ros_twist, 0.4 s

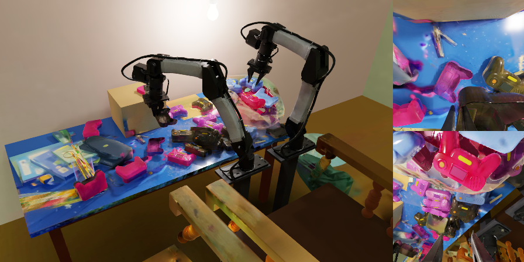R 246 -68 257, 16 17 -97, -84 -50 -23, 32. L 356 379 165, 14 3 -99, -4 -100 -3, 7. Camera -777 828 864, 72 -42 -55, -50 -86 0

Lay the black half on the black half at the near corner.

right_twist: {linear: {x: 0.014, y: 0.064, z: 0.001}, angular: {x: 0.30, y: 0.09, z: -0.30}}
right_gripper: {position: 0.031}
left_twist: {linear: {x: -0.033, y: -0.105, z: 0.015}, angular: {x: -0.12, y: -0.06, z: 0.70}}
left_gripper: {position: 0.000}
